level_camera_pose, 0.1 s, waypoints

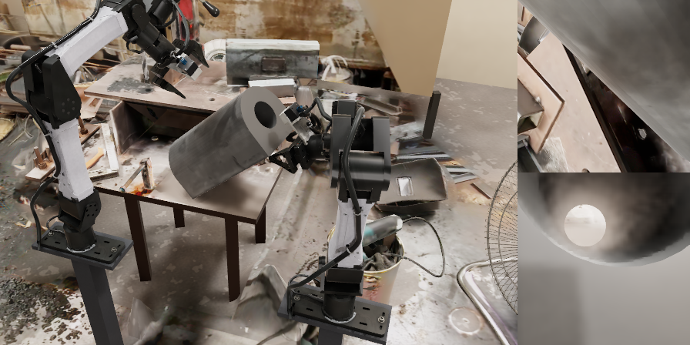R 56 663 1048, -78 35 52, 51 -13 85, 83. L -164 531 1160, 60 78 20, -61 60 -52, 92. Camera 845, 0 57 82, 100 0 0
R514666512422535552551487585083 L459633540560578520439560448092

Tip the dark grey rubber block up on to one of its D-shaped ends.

R513670513423540551553494585082
